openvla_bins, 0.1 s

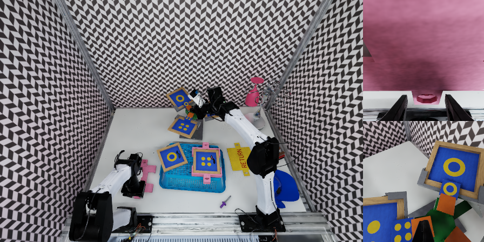R 58 -61 909, -67 1 74, 56 -64 52, 0. L -228 378 831, 0 79 62, 100 3 -4, 52. Camera 905, -1 -63 -78

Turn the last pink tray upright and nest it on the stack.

128 128 128 128 128 128 0 128 128 128 128 128 128 141
